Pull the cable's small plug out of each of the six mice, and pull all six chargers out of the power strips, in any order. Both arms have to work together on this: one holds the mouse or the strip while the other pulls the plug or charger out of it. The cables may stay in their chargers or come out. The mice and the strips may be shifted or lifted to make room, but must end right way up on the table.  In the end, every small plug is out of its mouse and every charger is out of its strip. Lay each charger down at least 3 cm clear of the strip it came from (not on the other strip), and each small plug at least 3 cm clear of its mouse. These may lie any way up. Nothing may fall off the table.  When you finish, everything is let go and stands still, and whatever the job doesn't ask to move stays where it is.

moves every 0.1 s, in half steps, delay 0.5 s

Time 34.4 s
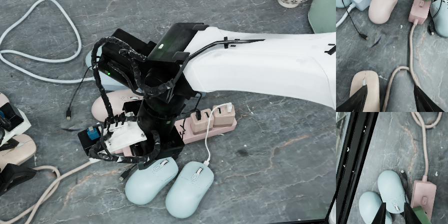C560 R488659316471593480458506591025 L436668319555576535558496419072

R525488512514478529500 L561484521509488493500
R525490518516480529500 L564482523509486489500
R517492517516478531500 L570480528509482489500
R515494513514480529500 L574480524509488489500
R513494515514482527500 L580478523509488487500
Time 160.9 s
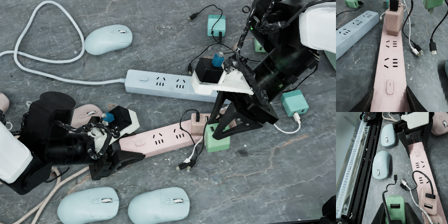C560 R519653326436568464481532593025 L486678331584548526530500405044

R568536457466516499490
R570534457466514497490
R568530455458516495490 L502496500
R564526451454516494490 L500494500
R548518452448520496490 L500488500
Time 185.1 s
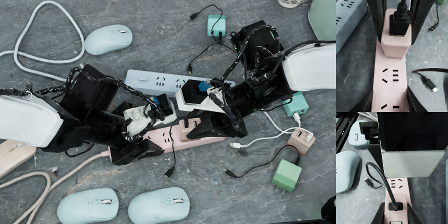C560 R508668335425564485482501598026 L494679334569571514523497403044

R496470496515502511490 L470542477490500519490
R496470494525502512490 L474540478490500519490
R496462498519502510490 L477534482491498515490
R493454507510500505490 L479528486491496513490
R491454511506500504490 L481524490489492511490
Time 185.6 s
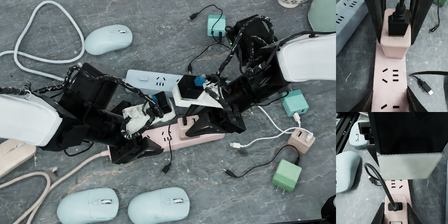C560 R507668336426565482480505598026 L494679334570570514524495403044

R491452511504500504490 L485518493491492507490
R493452511502500504490 L488514497493492507490
R493450511 L490510499494494505490
R493450509502500506490 L492508501496494504490
R493450509502500506490 L494504504496494504490
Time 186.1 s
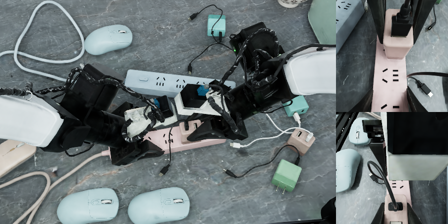C560 R508668334426566486481499598026 L495679333570570513520498402044

R493452509502500506490 L494506504496494504490
R491452509503500508490 L494506504496492504490
R491454509503500508490 L492506503496492506490
R491454509503500508490 L492508503496492506490
R491454511505500510490 L492508503496492506490
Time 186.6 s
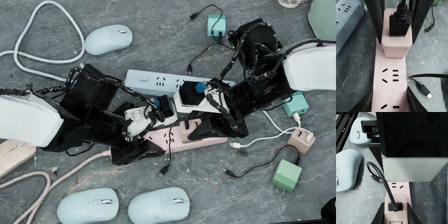C560 R508667334428567485482502598026 L495678333571570512519498402044

R491456509505500510490 L490508503496492506490
R490462505503498512490 L488510501496492506490
R486466503503498512490 L486514499495492508490
R484470503501496514490 L484516499495492510490
R484474503501496514490 L484516499495494510490
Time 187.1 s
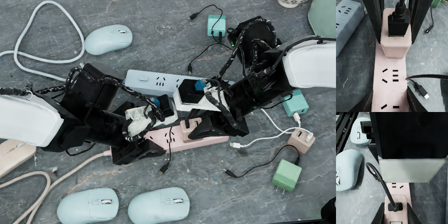C560 R508666335429569485482503598026 L496678333572569512519498402044

R494494500500498506490 L492506497496496504490
R509534491493502493490
R511538491493502491490
R511538493493502489490
R511532493495502490490
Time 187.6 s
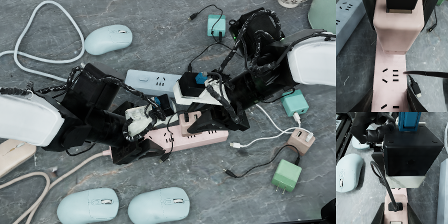C560 R507660336426566487481499598026 L495679334570571513521498402044

R508522497499502492490
R508512501501502492490
R506508502502502494490
R504506504502502494490
R504504502
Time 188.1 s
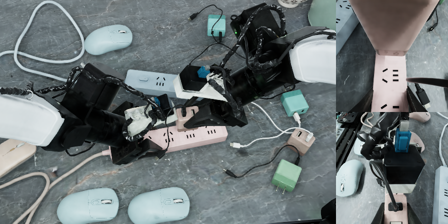C560 R506659336424563485481499598026 L495679334569571513521497402044

hold
hold
hold
hold
hold
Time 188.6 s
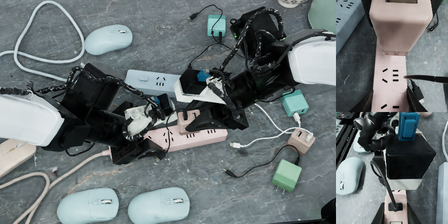C560 R507661336425565486481500598026 L495679334569571513522497403044

R500500498 L500498498
L500494498
R506488498488500495490 L500488498
R512476497477500492490 L502484500
R519478493465502487490 L504482502502502498514
R525488488457502486490 L506478502502502496513
R541512467449502484490 L504470504504504496512
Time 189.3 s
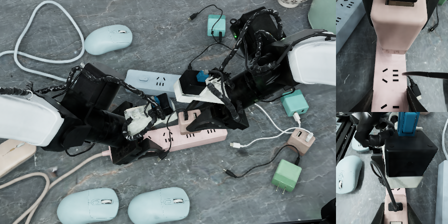C560 R507661336426566486482500598026 L494679334569571513523496403044

R552524454445500484490 L509450511509506489500
R557532442449500486490 L507440513511506487500
R559532441455500488490 L505432514513508485500
R555532440461498491490 L513426517518508481500
R556532426457498490490 L514412521520510478500
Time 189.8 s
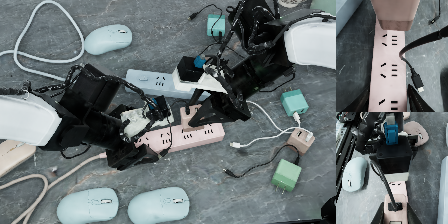C560 R509659336430568478484515598026 L492680332565575512525493404056

R555530418453498488490 L514404523522512476500
R542518433463498491490 L520412526524514476500
R528504430461500491490 L522408524524516474500
R516494425457502490490 L520404520522516474500
R516502425447504488490 L514396521522516474500
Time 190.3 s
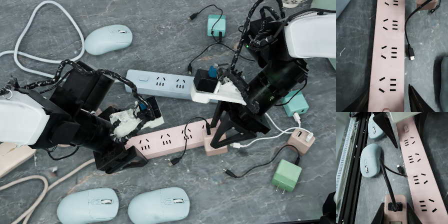C560 R519667328437567461489543590026 L485678329560580509529489405056

R516510431439506487490 L512388523524516472500
R510516451445506488490 L502384522524516472525
R507514464453506490490 L492380523526518472525
R502500478468506495490 L482378523528518472513
R503498486482502497490 L478378520528520472500
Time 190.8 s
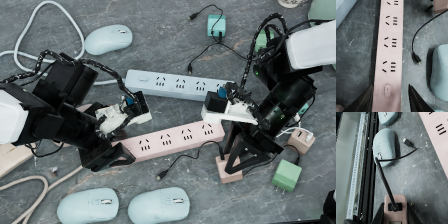C560 R525671317441561448493561579026 L480672327558581509531489405056

R505498492490500497490 L492394519526520472500
R505498492492500497490 L491396517526522474500
R505498492492500497490 L485394517528522474500
R505498492492500497490 L494398522530520474500
R514488505492500497515 L496398522532520475500
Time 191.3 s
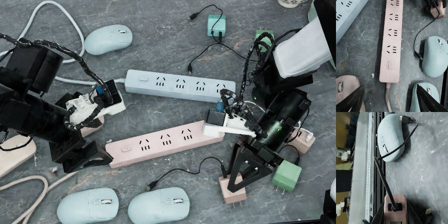C560 R526675310442549435499579561026 L469662326559580510533488406080

R520480520494500498514 L494402520532520476500
R531466541500504498513 L490406525532518476500
R540452551506506496500 L492406529534518477500
R535456535504504498500 L508418529534520477500
R535448535512508495500 L520428530534518479500
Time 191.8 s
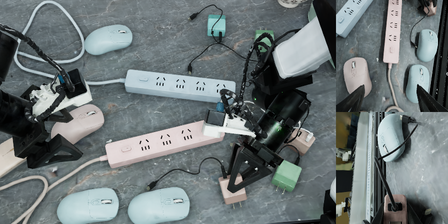C560 R526675310443549434499580560026 L459654324560580509532486406080

R535440537523514494500 L527436534534516479500
R529448532520512496500 L529438540536514479500
R524438524525518492540 L529436544538514477500
R519432512525520490540 L530436547538512477500
R523422510525524490522 L527442544534510479500
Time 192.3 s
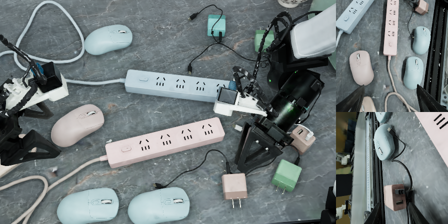C560 R531671319440551439505579562038 L452648322561579507530485406080

R527422508523526492500 L521458534525508484500
R530438506513524493500 L516476525517504487500
R522456504506518495500 L509488517511502493500
R518460505508514495500 L503496510506500496500
R513462507510512495500 L500500504
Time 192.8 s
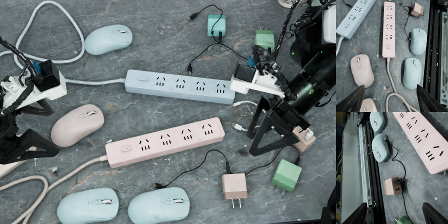C560 R536661326436564457514565575078 L453644323564577508526488404080

R511462509512512495500
R511466509510512497500 L498504498
R509470507508510497500 L498504496
R509472507508510499500 L498506496
R509472509510510497500 L498506496
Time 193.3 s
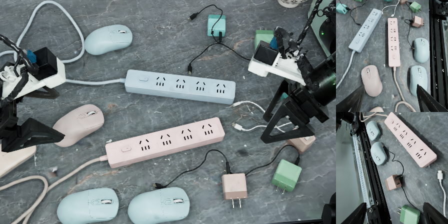C560 R540651327434569472526557578079 L456640327569571513522496403080

R509470509512510497500 L498506496
R507476509510508499500 L498506496
R505482506508506499500 L498506496
R504486504506504498500 L498506498
R504488504 L498504498
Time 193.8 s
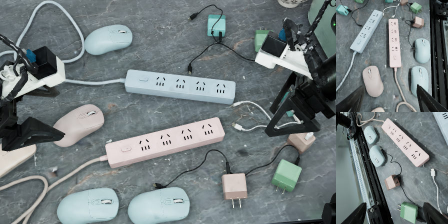C560 R541647329433571478531553579079 L456639327569571514522498403080

R504488504
R504488504506502500500
R504488504
R502492502
hold
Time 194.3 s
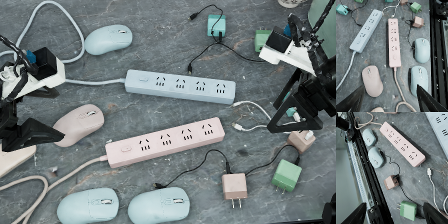C560 R542645329433572482534551579079 L456640327569571514522497403080

hold
hold
hold
hold
hold
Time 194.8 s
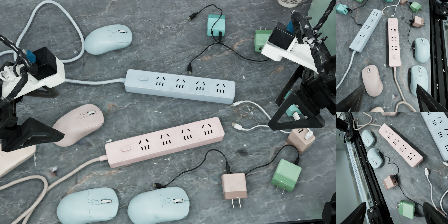C560 R542643330433573485535549580079 L456640327569571514523497403080

hold
hold
hold
hold
hold
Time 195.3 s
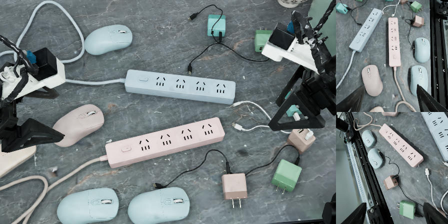C560 R542643330433573485535549580079 L455640326569571514523497403080

hold
hold
hold
hold
hold
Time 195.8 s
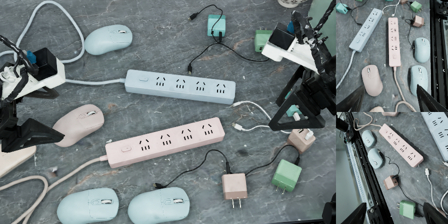C560 R542643330433573485535549580079 L455640326569571514523497403080

done
